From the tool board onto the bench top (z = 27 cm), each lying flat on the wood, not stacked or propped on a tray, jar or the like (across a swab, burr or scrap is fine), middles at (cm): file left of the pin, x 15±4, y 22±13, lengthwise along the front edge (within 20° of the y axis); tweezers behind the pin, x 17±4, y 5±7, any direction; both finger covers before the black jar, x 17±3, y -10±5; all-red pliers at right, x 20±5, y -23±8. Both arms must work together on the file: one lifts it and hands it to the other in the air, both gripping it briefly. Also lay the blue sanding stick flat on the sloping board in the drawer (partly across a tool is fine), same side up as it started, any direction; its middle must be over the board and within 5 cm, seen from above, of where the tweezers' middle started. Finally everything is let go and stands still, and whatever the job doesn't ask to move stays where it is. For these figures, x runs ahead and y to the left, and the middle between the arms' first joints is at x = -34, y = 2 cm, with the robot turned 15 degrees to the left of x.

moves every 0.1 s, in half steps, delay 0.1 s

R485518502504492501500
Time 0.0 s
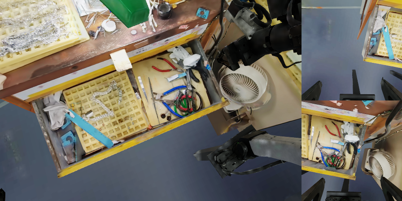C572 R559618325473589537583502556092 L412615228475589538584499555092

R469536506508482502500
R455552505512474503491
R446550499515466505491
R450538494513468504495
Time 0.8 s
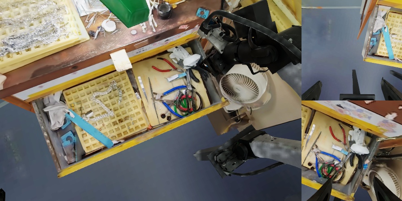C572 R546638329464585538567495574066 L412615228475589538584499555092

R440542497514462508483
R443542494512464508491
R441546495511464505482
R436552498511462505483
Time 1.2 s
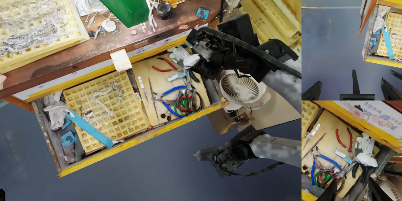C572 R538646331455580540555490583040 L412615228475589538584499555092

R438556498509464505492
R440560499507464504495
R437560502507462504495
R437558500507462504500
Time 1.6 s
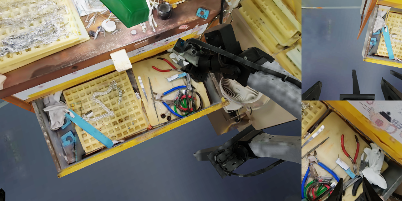C572 R530656334448577537542485589028 L412615228475589538584499555092

R440552499505466504500
R446542499505470504500
R452534500505472504500
R459528498503476503500
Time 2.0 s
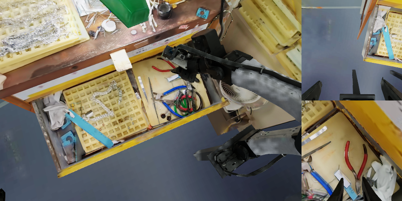C572 R523664336444576533530482594028 L412615228475589538584499555092

R469516493501482504500
R471510493501486504500
R470508495501488504500
R472512496501490504500
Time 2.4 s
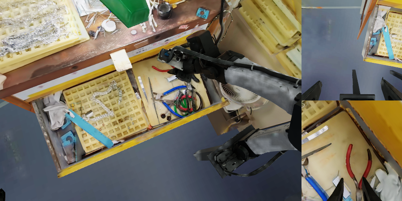C572 R520668337443576531526481595028 L412615228475589538584499555092

R472510496500490506500
R474506496500490506500
R474512495499490504500
R473512494499490504500
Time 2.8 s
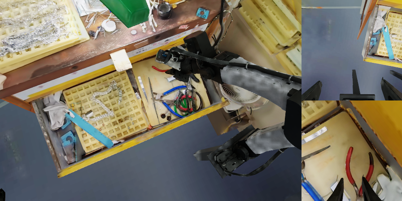C572 R519670338442576530525481595028 L412615228475589538584499555092

R475504493501492504500
R479498494501492504500
R483494493501494504500
R485494495501494504500
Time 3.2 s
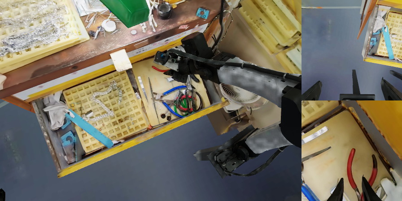C572 R517671338442576530523481595028 L412615228475589538584499555092

R485494495501494504500
R485494494501494504500
R485496494499494504500
R488496497
R494496500
R495494503
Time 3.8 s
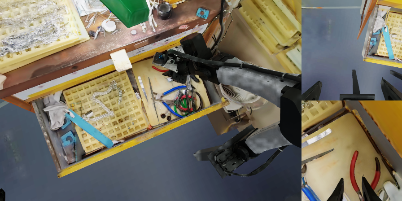C572 R516672337440575527521482596028 L412615228475589538584499555092

R497492503
R497492503
R496492505
R498494506
R499494504
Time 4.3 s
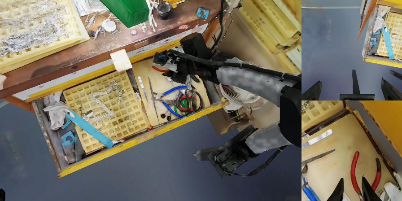C572 R516671337440575527521482596028 L412615228475589538584499555092

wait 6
R495506503
R489510503
R489512503
R489512503
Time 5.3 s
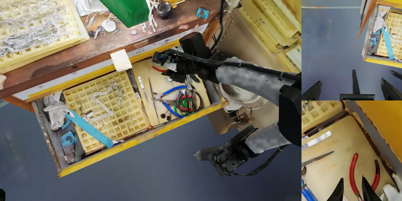C572 R515672337439575527520482596028 L412615228475589538584499555092

R488510505
R488512507
R486512506
R488514507
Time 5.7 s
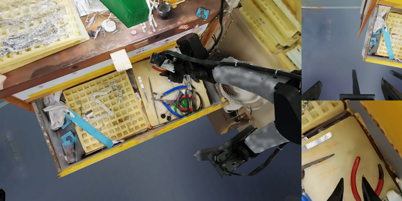C572 R513674338439575526519482596028 L412615228475589538584499555092

R492510506
R496506505
R498502506
R498502506
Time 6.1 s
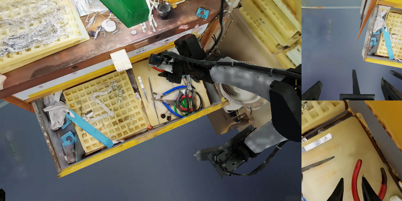C572 R512674338439575526519482597028 L412615228475589538584499555092

R501502504
R501504504
R501504504
R501504502
R502504501
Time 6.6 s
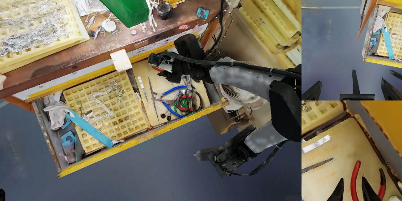C572 R512675338439575527520482596028 L412615228475589538584499555092

hold
hold
hold
hold
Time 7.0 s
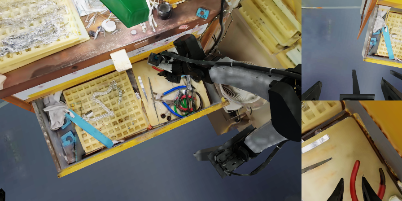C572 R512675338440575528521481596028 L412615228475589538584499555092

R501502498499500502471
R501502498499500502471
R503504497500500500488
R503506497498500499489
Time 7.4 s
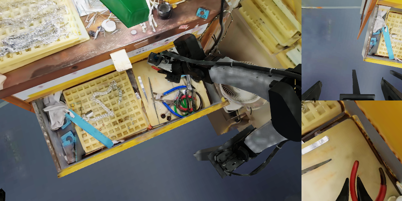C572 R511674339439574528521481596011 L412615228475589538584499555092

R503506497498500499489
R503506497
R503504497
R503502497
R503498497
R502488499501500502490
R501478498505500504490
R500460500508500507490
R500444500512500510490
R506428485512500510490
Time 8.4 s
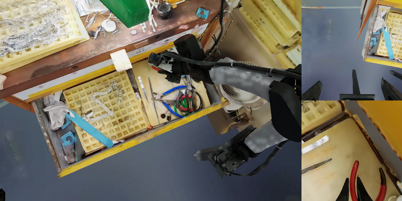C572 R512673338438573529521480596011 L412615228475589538584499555092

R513420469510500509490
R510438472507500506490
R505458483505500504490
R502478492
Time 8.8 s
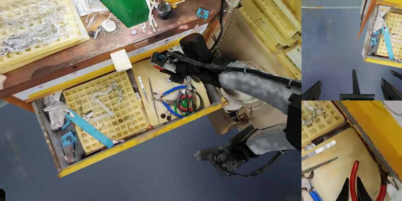C572 R513665335436570531522478595011 L412615228475589538584499555092

R502484494
R501480496
R501480496
R501482498
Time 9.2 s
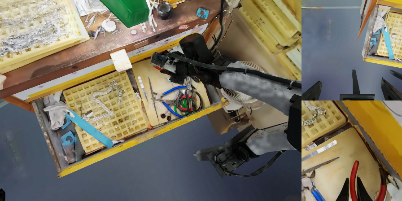C572 R513665334436571531522478595011 L412615228475589538584499555092

R500486500
R500494500
hold
hold
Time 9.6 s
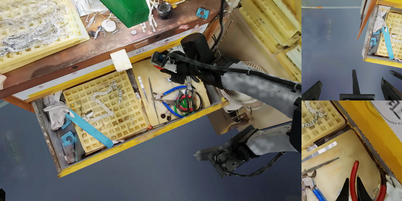C572 R513663334436570532522477595011 L412615228475589538584499555092

R509474490500508500490 L520512516502502501500
R516450480500516500490 L541522531505502504500
R523424480501524502490 L558530542507502504500
R524416488501530504490 L563530540510498503500
R526414497501534502490 L561532539510494503500
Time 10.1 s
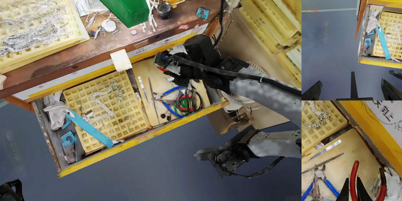C572 R518656328441573535530479593011 L420619235476587543587499549092

R511428512505526506490 L537522521506492502500
R511420518507526506490 L537522523506492502495
R518418518503528503490 L541524531507492504495
R520402518503532505490 L557532540507496504500
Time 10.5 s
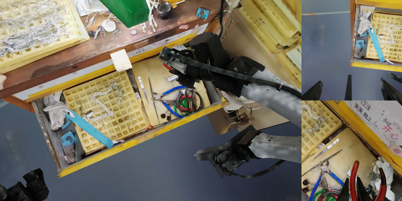C572 R522648326447575540541481589011 L429624241476585547588498548087

R508414521508524509490 L536524525505492504500
R508414529508524509490 L534522525507490504491
R512418531503524503490 L538524532509492505491
R512406537503528503490 L553530541509494505500
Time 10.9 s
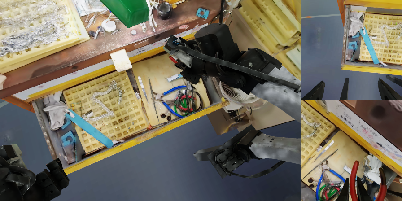C572 R525636327451574546551481584011 L438629247476583550589498546079

R506428537503522503490 L534522525505492504500
R506446543499522502490 L534526527505492506491
R509454547496524499490 L539532537507494506491
R511442553498528501490 L552542544507496506500
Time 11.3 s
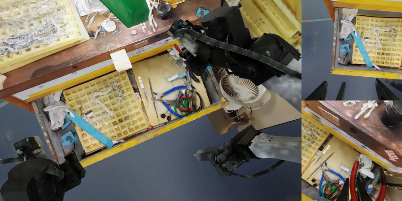C572 R526625330456574550559482579011 L446632253475580555589497545070

R509452548501522502490 L533534529503494505500
R508464552499522502490 L531532528503492505491
R507478554496522499490 L539530537507494506491
R506480564494526498490 L553538545508496507495
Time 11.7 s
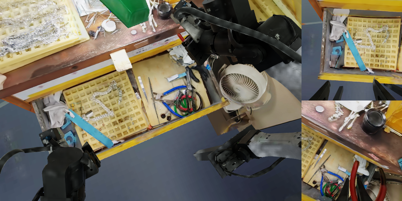C572 R527618335460575553566483573011 L454637260474577558590497544062

R506484552498520499490 L535534529503496505500
R500486563498518501490 L533532529505494506491
R497486572496518501490 L539532537507496506491
R494488586494518500490 L554540543508498509500
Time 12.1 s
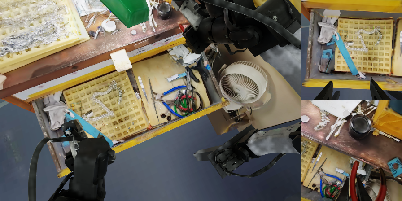C572 R527615342465577554572485568011 L462641266474575561591497542053

R495496565496514501490 L536536527502496507500
R495496561495510503490 L533534529504496507490
R495492561495508503490 L539532539508496507490
R490492570495506503490 L553540547508498509495
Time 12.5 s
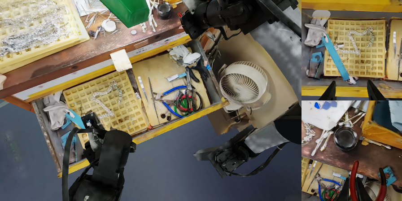C572 R527613350469578554576487564011 L470647273474572564591497541043

R490502555495504503490 L535534529504498507500
R489512545495502503490 L536526534507498506490
R489516538493502504490 L541520543513498506490
R489518543493502504490 L553532553512500508495
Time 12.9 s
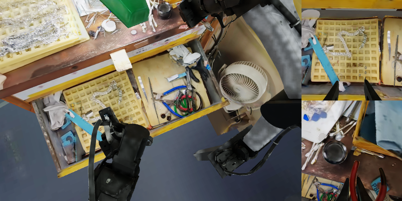C572 R526613356470580553577488562011 L477653279473570567592498539033

R491518537493502504490 L539520539508498507500
R492526529495500503490 L538512542510498507492
R493528525 L544508555515498505492
R493536525 L556520564517500507500
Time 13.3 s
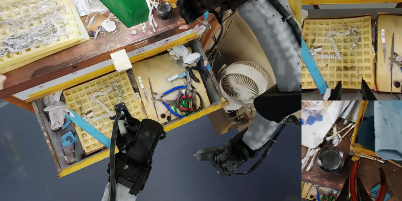C572 R524615359469580552578490562011 L485659286472566570593499537025

R496536520 L539520543510500507500
R502522515 L535520544510500507500
R502508513 L540516556515502506500
R502506513 L550522565514504508500
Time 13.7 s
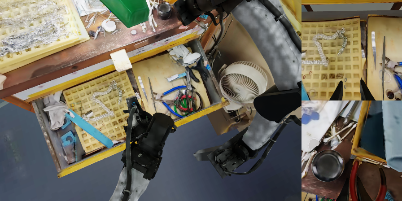C572 R524619360470581550577490562011 L491664294473562574593498537025

R503506511 L543532559511504512500
R503506511 L534528554511504512500
R502508509 L524520547511504512500
R500506506 L518514537507504511500
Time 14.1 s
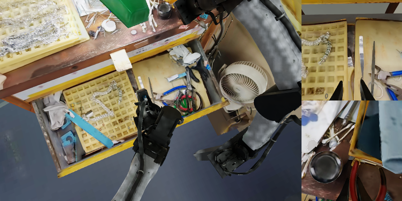C572 R524619361469580551578491562011 L497671302473557578594498534025

R501506504 L511510533506502508500
R501506504 L506506531506502508500
R501506504 L500504527505500506500
R501506504 L497506524505500506500
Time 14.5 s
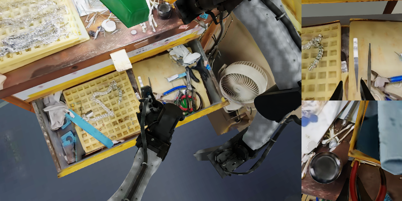C572 R524619361468580550578492562011 L498673305474555579595500532025

R501506504 L499506525505500506500
R501506504 L496506526
R501506504 L495508526
R501506504 L494504521
